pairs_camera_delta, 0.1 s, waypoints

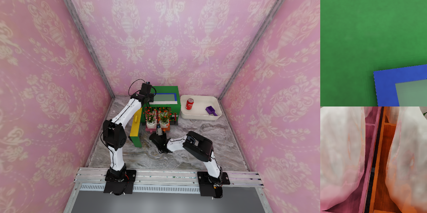R -10 209 931, -10 -36 93, 99 -15 5, 31. L -91 -80 897, 8 -17 98, 99 9 -6, 0. Camera 889, 0 -63 -78

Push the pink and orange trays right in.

R: position x=-9 y=-43 z=+24 rotation rx=+0.6 ry=-0.6 rz=+2.7 grip=-1 | L: position x=+37 y=+11 z=+3 rotation rx=-2.0 ry=+0.8 rz=+1.4
